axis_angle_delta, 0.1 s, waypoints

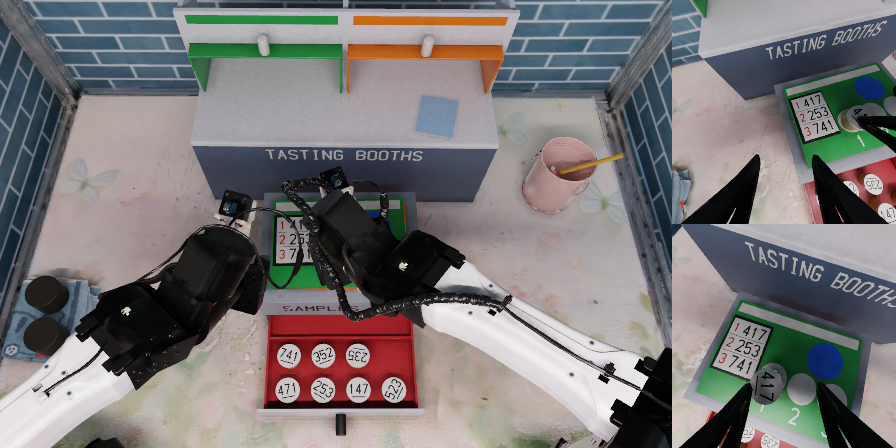R 319 -7 185, 58 21 -79, 37 -93 2, 67. L 286 130 202, 69 -16 -71, -25 -97 -4, 54. Camera 2 -4 867, 45 1 -89, 1 -100 -1

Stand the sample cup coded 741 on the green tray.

right position: -0.1 -3.1 2.0; rotation: 0.76 -0.64 0.08 2.3; gripper: 6.7
left position: -3.7 -1.1 -1.8; rotation: 0.44 -0.49 0.75 3.3; gripper: 5.3
